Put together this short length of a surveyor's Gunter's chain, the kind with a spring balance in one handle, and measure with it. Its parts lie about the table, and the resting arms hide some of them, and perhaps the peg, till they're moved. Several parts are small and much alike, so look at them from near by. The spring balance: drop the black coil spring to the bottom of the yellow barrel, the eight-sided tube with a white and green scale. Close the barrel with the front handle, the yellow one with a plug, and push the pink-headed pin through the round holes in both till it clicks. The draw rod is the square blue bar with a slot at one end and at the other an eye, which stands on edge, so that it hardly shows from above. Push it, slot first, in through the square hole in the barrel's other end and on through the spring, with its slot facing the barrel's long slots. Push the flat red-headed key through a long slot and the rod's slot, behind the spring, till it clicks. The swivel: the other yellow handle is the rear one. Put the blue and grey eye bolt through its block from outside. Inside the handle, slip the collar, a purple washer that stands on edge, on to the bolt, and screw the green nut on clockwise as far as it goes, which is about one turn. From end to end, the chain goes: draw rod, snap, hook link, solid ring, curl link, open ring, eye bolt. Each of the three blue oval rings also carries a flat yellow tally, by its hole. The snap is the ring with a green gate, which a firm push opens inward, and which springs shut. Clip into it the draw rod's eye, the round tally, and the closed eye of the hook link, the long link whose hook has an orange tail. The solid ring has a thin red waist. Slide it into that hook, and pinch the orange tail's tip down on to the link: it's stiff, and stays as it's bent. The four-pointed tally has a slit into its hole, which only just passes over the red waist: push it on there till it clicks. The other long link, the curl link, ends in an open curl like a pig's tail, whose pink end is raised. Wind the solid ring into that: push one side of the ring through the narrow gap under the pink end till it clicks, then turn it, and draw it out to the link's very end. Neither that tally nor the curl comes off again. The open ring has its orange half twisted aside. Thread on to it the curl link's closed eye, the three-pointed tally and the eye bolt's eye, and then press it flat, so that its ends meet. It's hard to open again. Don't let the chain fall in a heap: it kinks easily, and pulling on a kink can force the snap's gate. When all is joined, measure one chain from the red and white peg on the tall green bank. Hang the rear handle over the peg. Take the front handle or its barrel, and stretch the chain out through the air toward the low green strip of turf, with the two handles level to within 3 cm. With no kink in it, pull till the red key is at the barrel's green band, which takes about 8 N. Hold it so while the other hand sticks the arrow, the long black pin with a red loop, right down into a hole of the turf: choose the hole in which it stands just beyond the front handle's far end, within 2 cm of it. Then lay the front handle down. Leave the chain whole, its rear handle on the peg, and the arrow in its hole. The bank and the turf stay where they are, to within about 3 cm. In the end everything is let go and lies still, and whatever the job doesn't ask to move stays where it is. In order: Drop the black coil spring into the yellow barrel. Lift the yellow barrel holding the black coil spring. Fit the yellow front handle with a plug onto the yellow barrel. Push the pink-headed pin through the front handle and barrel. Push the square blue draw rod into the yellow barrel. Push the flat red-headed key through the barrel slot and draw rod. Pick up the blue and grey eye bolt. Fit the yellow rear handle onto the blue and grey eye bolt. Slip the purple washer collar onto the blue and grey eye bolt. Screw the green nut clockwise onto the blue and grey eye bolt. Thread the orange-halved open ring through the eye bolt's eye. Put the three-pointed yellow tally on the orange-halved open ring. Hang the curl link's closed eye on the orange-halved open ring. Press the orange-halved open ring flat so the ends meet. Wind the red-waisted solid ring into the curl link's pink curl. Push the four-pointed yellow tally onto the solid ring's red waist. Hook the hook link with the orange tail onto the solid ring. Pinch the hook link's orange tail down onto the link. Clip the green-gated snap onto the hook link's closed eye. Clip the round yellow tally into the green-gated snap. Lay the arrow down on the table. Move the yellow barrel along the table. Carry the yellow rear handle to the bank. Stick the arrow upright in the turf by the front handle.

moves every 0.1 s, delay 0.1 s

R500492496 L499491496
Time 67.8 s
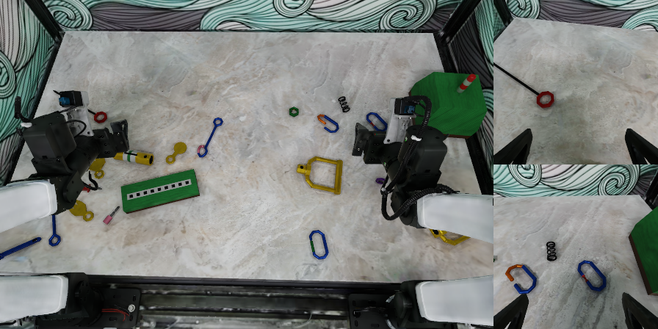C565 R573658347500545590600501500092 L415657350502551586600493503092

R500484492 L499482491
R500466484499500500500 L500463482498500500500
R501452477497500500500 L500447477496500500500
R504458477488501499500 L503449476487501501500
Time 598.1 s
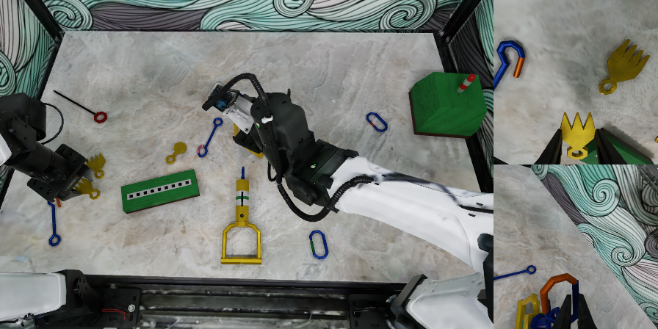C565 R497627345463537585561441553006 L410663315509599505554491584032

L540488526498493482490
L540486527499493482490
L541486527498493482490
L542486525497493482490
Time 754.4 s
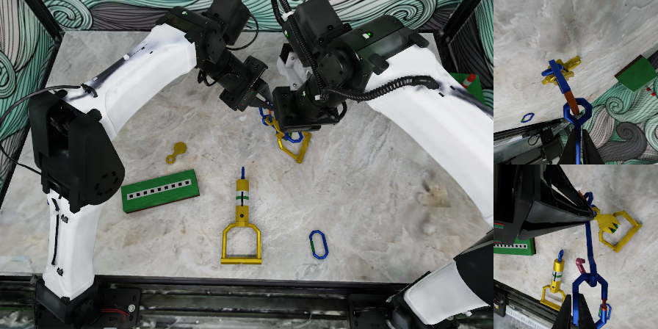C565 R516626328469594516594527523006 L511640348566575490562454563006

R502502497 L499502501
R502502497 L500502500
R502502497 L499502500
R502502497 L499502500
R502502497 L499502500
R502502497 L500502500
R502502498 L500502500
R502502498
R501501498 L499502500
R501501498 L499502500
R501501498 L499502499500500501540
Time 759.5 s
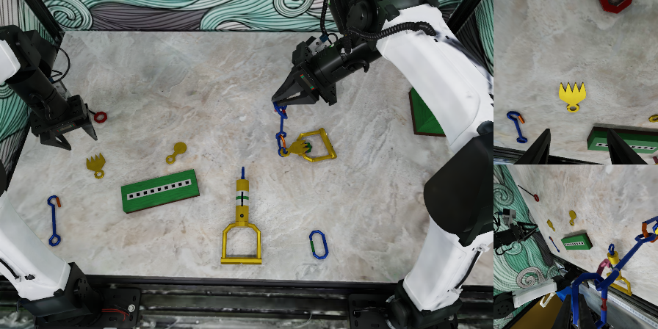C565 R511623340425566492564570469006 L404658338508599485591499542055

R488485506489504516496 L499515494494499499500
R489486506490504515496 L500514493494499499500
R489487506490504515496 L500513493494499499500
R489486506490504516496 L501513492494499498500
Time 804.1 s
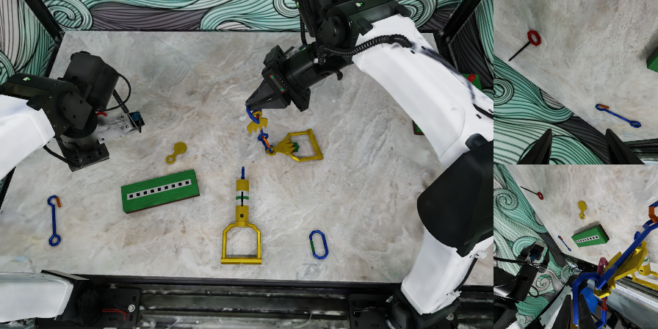C565 R499621336426566492563565458006 L411642325457588521545542421052

R502502503504501493496 L478519468501478483500
R502502504504501495496 L481518468502478483500
R502502504503501496496 L484519469502478483500
R502502504503501497496 L487519469503478484500
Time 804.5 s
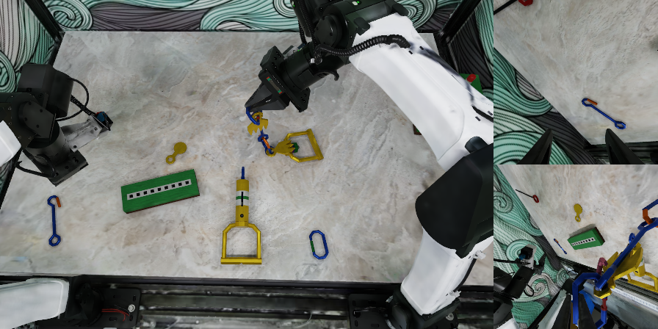C565 R499621336428569493565563458006 L401645318464592515568537437052

R502502504503501498496 L489519469504478484500
R501501505503501498496 L491519470505478484500
R501501504502501498496 L493518471505478483500
R501501504502501498496 L496518473506478483500
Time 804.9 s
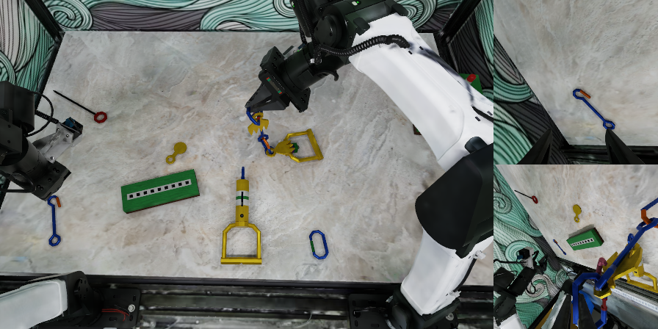C565 R500622336429570493565563458006 L394649310471595513585532458052

R501501504502501498496 L498519475506478483500
R501501505503501498496 L501519476507478484500
R501501505503501498496 L502519477507478484500
R501501504 L504518478508478484500
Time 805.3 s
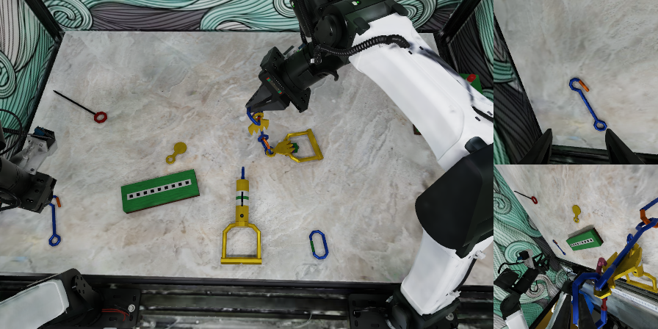C565 R500622336429570493566563458006 L388654303479597513596523485052

R500500504 L505518480508478485500
R500500504 L509514486507485487500
R500500503 L510513488507486488500
R500500503 L511512489507487489500
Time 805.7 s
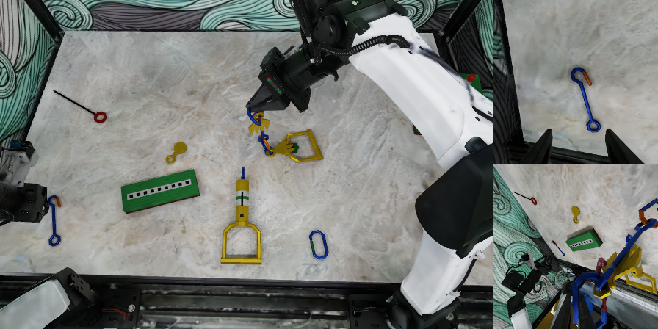C565 R500622336429570494566563458006 L387656299484597516599516502052

R500500503 L510513488506486489500
R500500504 L511512490505490490500
R500500504 L511511491505490490500
R500499503 L511512491505490490500
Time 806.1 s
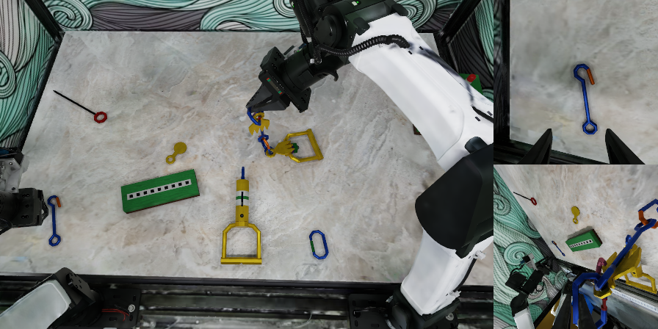C565 R500622336430571494566562458006 L386658297486597519598511515052

R499499503 L512512490506489490500
R499499503 L512512491506489490500
R499499503 L512510493504492491500
R500499504 L512508496503496492500
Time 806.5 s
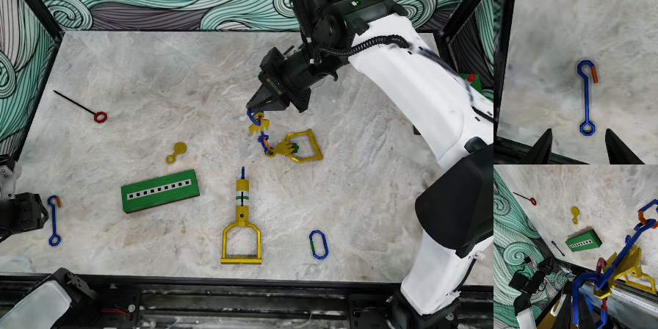C565 R500622336430571494566562459006 L386660295488597522596506527052

R500499504 L512507497502498493500
R500499503 L513507496501499494500
R500499503 L513507496501499494500
R500499503 L513507496501500494500
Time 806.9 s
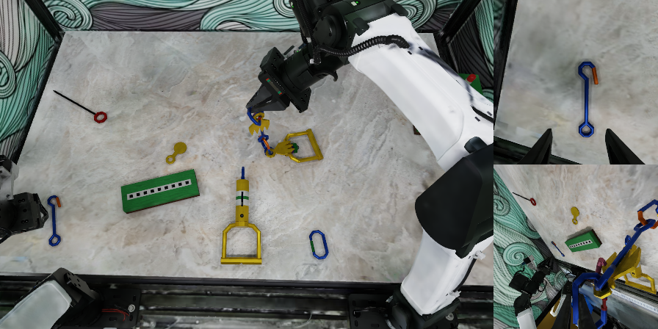C565 R500622336430571494567562459006 L386660295488597523596505528052

R499499503 L513507496501500494500
R499499503 L513507496501500494500
R500498503 L513508496501500494500
R500499502 L513508495500500494500
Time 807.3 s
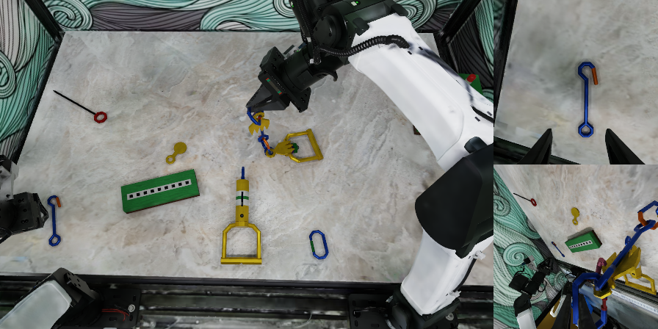C565 R500622336430571494567562459006 L386660295488596524596505528052

R500499502 L513508495500500494500
R500499502 L513507495500500494500
R500499502 L513507495500500494500
R500499502 L513507495500500494500
R500499502 L513507495500500494500
R500499502 L513507495500500494500
R500499502 L511507495500500495500
L509504496500500496500
L505502498
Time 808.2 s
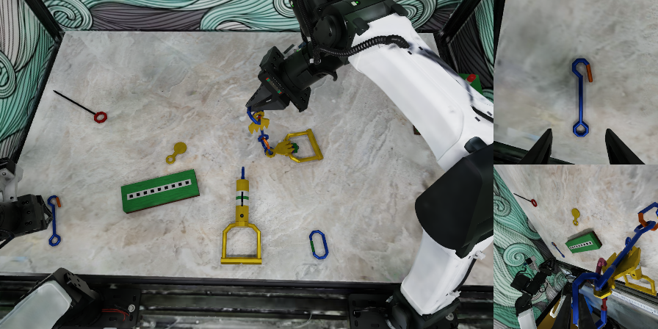C565 R500622337430571495567563459006 L388661295492597524596501528052

L503501498
L502501498
L502501498
L502501498
L502501498
L502501498
L502501498
L502501498
L501501498
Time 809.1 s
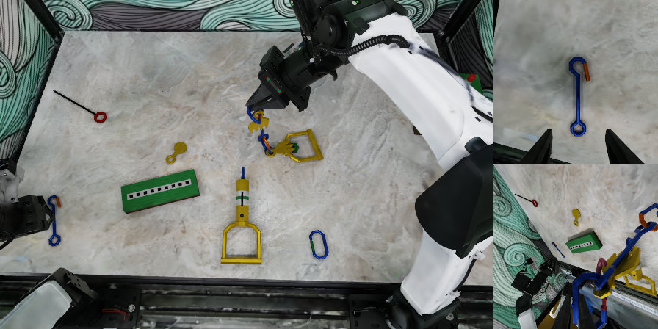C565 R500622337430571495566563460006 L389661294493597524596500528052

hold
hold
hold
hold
L501508502494500498468
